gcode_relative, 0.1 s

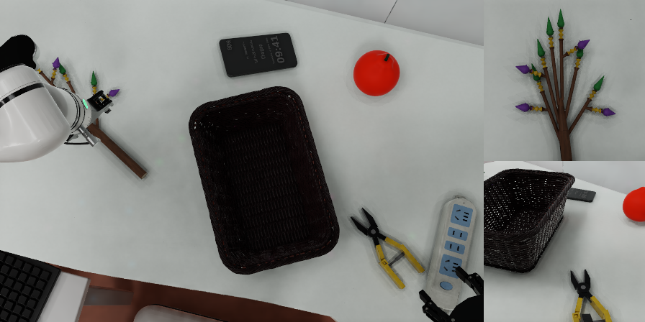R 245 -299 106, 57 57 -60, 71 -70 1, 62. L 366 299 143, 26 11 -96, 82 -56 16, 40. Camera 145 -1 1005, 24 6 -97, 24 -97 0

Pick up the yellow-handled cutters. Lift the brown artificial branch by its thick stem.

T1 G91 G1 X-1.5 Y-0.1 Z-2.5 A-0.9 B1.1 C0.7 S62.0
T2 G91 G1 X-0.5 Y-0.3 Z-1.0 A0.2 B1.3 C0.7 S40.2
